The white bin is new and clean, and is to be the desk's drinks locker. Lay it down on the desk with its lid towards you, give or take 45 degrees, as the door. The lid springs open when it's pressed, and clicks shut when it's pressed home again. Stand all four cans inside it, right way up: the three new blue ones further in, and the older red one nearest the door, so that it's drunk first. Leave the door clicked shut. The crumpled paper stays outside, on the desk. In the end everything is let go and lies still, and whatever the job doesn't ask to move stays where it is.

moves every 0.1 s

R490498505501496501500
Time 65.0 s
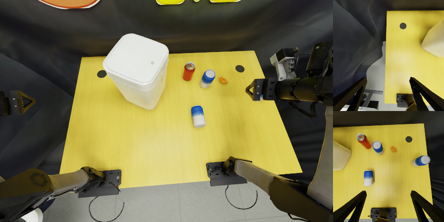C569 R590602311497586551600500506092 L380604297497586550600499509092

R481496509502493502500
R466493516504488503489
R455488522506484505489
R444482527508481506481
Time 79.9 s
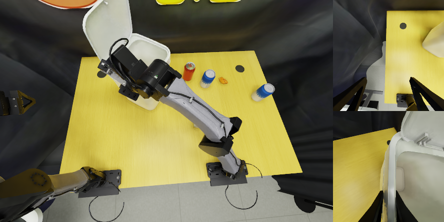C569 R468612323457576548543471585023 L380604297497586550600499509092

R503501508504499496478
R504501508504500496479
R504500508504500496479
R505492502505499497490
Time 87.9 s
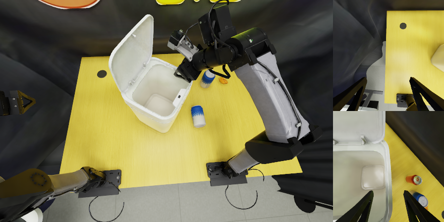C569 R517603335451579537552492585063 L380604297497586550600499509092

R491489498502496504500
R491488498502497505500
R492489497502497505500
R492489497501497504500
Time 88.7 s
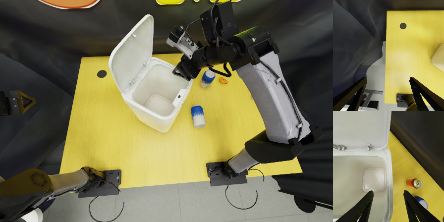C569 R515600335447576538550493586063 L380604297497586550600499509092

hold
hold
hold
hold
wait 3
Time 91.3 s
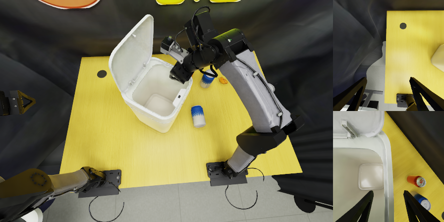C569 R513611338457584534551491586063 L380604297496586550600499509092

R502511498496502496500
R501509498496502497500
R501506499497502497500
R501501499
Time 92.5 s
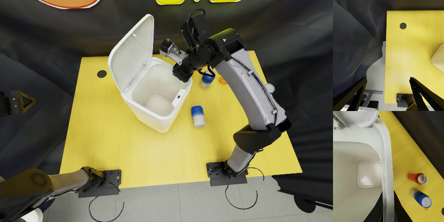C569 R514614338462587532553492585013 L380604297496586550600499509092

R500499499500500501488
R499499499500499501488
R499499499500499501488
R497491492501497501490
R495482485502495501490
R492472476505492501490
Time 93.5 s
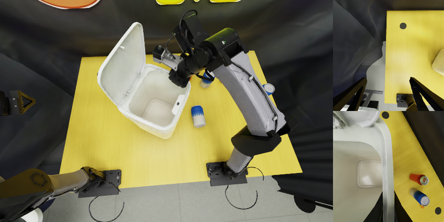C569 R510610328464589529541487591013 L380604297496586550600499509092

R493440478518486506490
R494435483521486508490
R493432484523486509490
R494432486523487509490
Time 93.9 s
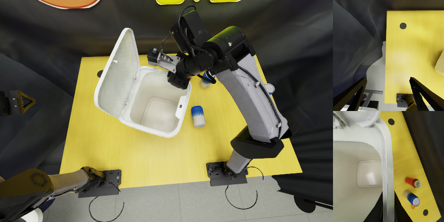C569 R507603325462586533528477593013 L380604297496586550600499509092

R494432488524487510490
R494434491524488510490
R495436494524488510490
R494436498526489511490
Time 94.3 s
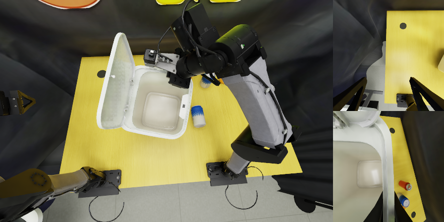C569 R505595323458582538516465592013 L380604297496586550600499509092

R494435500527489512490
R493437501528489513490
R491437504529489514490
R490438505530489514490
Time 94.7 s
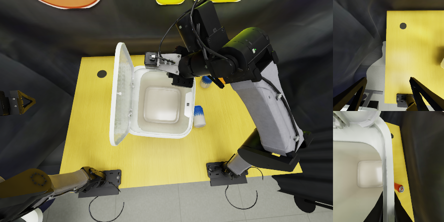C569 R505591322454577543506454589013 L380604297496586550600499509092

R489437506531489514490
R490438506531489515490
R491437506532489515490
R491437508532489516490
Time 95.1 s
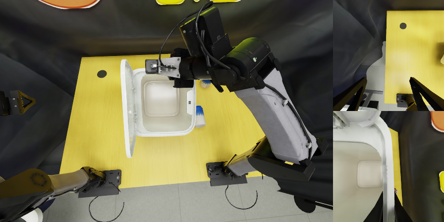C569 R504590323450572548496443582013 L380604297496586550600499509092

R491435510533489517490
R491436512534489518490
R491435513534488518490
R493435514534489519490
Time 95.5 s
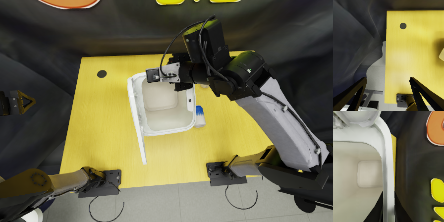C569 R502592324444565551488433573013 L380604297496586550600499509092

R494432516535489520490
R494433516536489521490
R494432514537489521490
R494428511533491521490
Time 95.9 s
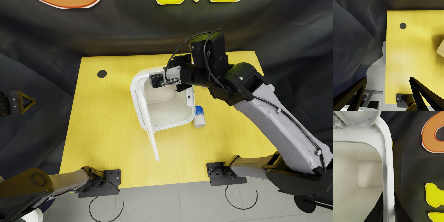C569 R502595327437557553484424562013 L380604297496586550600499509092

R495424507529494519490
R496424506525496518490
R498426504523497518490
R498434506526495518490
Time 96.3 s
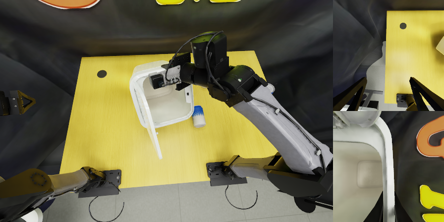C569 R500593328433552554484419557013 L380604297496586550600499509092

R499440510529493519490
R498448513532492519490
R495453516534491518490
R492456516535490518490
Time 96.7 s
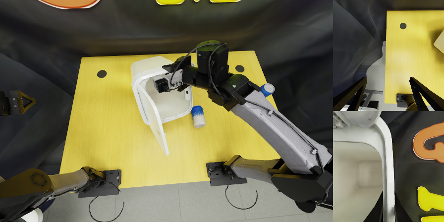C569 R501598331427542554485413547013 L380604297496586550600499509092

R492454515537490519490
R492462514536490519490
R493469513535490518490
R492476511533490517490
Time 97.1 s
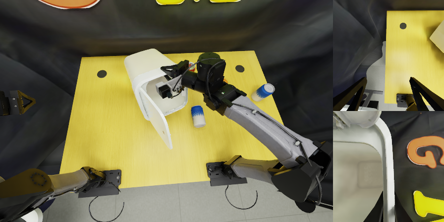C569 R499604334419527553489405531013 L380604297496586550600499509092

R491483511531490516490
R489489512529491515490
R490493513527492514490
R491496512524493513490
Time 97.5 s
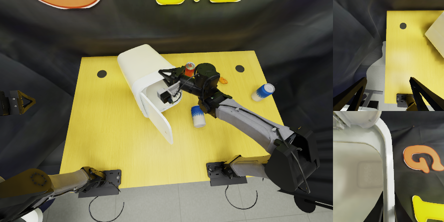C569 R497611336413513548494401515013 L380604297496586550600499509092

R493499511522493512490
R495501509519494511490
R496503507516496510490
R498496505513498508490
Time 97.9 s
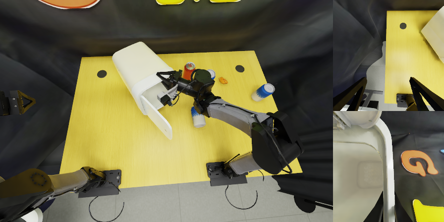C569 R495618337410503543499400505013 L380604297496586550600499509092

R500497505509499506490
R501499505506500505490
R501498505506500505490
R502501505504500504490
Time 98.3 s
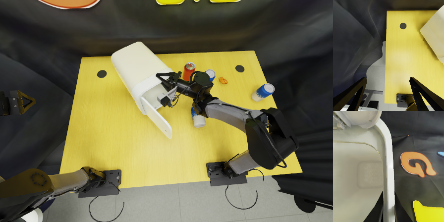C569 R494620337409500542501400502013 L380604297496586550600499509092

R502503505503501503490
R502505505502501503490
R502504505502501503490
R502507506501501502490
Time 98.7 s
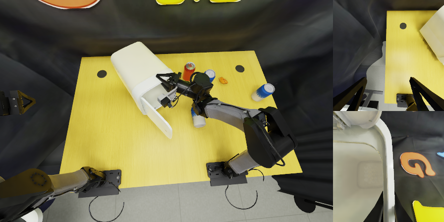C569 R494620337409499541501400501013 L380604297496586550600499509092

R502509506
R502511506499502501490
R502513506
R502513506
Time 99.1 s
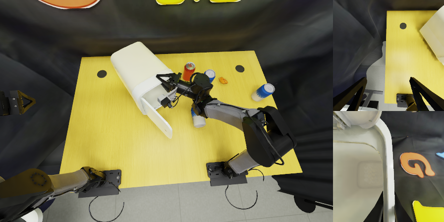C569 R494621337409499541502400500013 L380604297496586550600499509092

R502512507
R502512507
R502512507
R502511507
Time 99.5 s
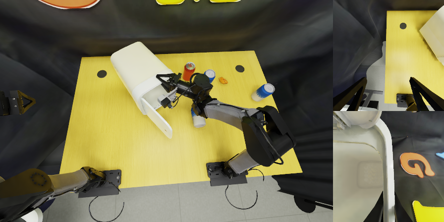C569 R494621337409498541502400500013 L380604297496586550600499509092

R502511507
R502510506497502500490
R502509505497502500490
R502508504496501500490
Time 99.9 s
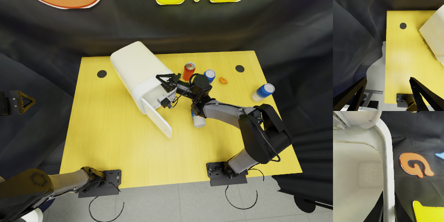C569 R494622337409497541503400498013 L380604297496586550600499509092

R502507503496501500490
R502506503496501499490
R501506502497501499490
R501506502497501499490
R501506502497501499490
R501506502497501499490
R501506502497501499490
R501506501497501499490
R501506501497501499490
R501506501497501499490
R500506501497501499490
R500506501
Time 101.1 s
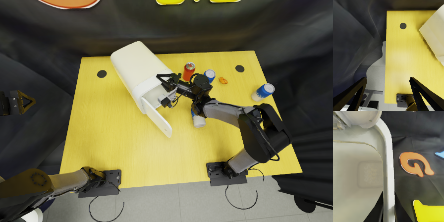C569 R494622338409497541504400499013 L380604297496586550600499509092

R500505501
R500505501
R500505501
R500504500
R500504500499500499540
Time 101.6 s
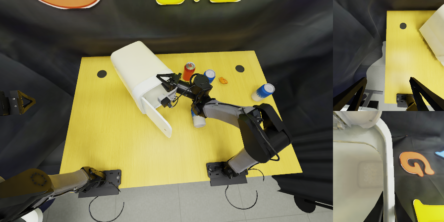C569 R494623338409498542503400501019 L380604297496586550600499509092

R500504500499500499540
R499499499502499499540
R498486497508498501529
R497483496509497502522
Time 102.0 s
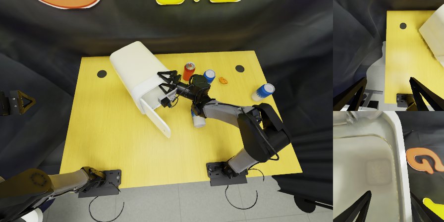C569 R495628339410504544500400510076 L380604297496586550600499509092

R497481496509497502508
R506481491509496502500
R515480487509496502500
R525479482508496502500
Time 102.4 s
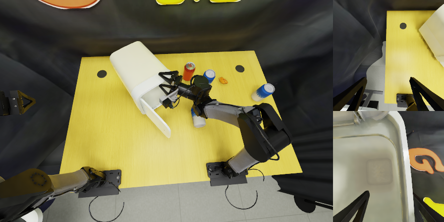C569 R498630339410505544499401510080 L380604297496586550600499509092

R531473478509497503500
R532466475510496504500
R531468474510496504500
R536472477507499504500
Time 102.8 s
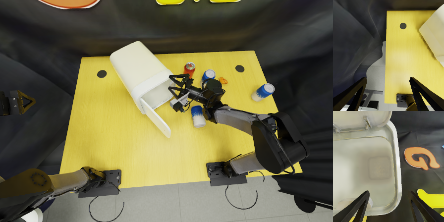C569 R510627334411504545500400509080 L380604297496586550600499509092

R540476478503502504500
R547481487492512511500
R551488495480520517500
R552498503470526524500
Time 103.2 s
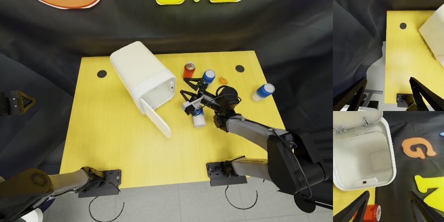C569 R525627331417504556510403520080 L380604297496586550600499509092

R554502510466531528500
R556507513464533532507
R558511514464535534507
R560516514465536536507
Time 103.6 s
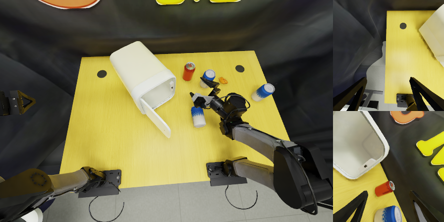C569 R542633334438509578544422544087 L380604297496586550600499509092

R560520512467537537500
R559524510468538538500
R557526508470539539500
R552524508473539539500
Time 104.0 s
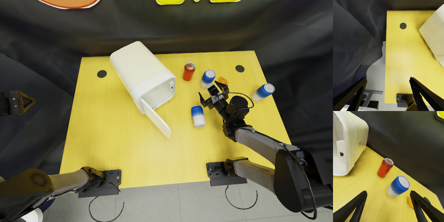C569 R559643338466523591581459541089 L380604297496586550600499509092

R548522509476539539500
R536520514484531532500
R525518520491524525500
R514517521495515516500
